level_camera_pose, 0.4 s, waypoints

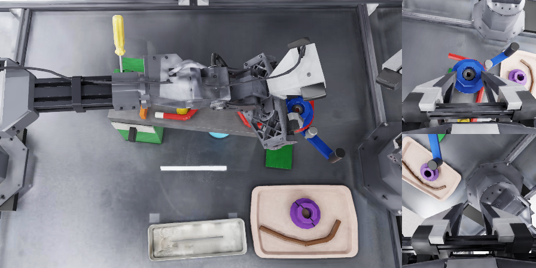R 329 554 147, 0 100 1, 76 -1 65, 28. L 165 597 225, 68 72 12, 18 0 -98, 40. Camera 794, -1 96 29, 100 1 0
R582639287500600501576499565028 L541649306568572512518500402040

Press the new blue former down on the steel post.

R582639287500600501576500565034 L541647306569571513518500402054
